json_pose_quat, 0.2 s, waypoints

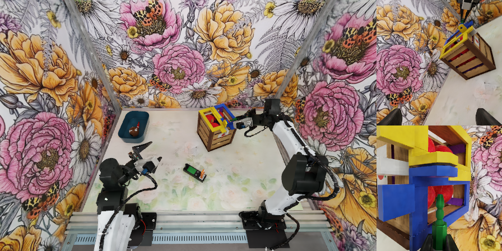R 449 -219 237, 56 63 -54, 54 22 81, 13. L 209 198 295, 73 -69 -4, -48 -46 -75, 77. Camera -138 63 879, 64 -1 -77, 0 -100 1
{"right": {"position": [0.449, -0.219, 0.237], "rotation": [0.110, 0.416, 0.774, 0.464], "gripper": 0.013}, "left": {"position": [0.209, 0.198, 0.295], "rotation": [0.030, -0.502, 0.517, -0.692], "gripper": 0.077}}

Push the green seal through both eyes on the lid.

{"right": {"position": [0.447, -0.213, 0.238], "rotation": [0.108, 0.412, 0.776, 0.464], "gripper": 0.007}, "left": {"rotation": [0.030, -0.502, 0.518, -0.693]}}
